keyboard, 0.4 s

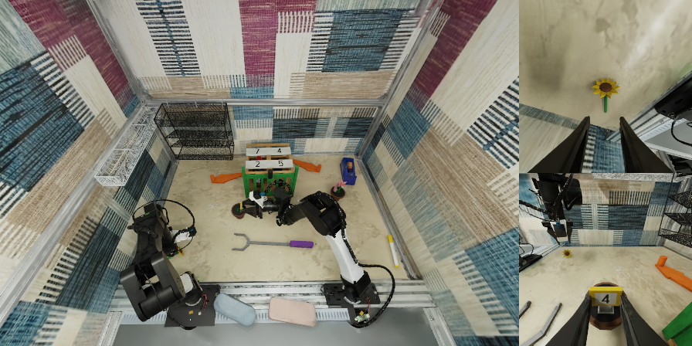R -93 816 467, -100 6 0, 1 1 100, 37. L -387 823 275, -12 99 -6, 46 0 -89, 39. Camera 897, -2 77 64, 100 2 0

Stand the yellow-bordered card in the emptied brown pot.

R> f1 z37 L> a8 f27 w2 i1 j1 x1
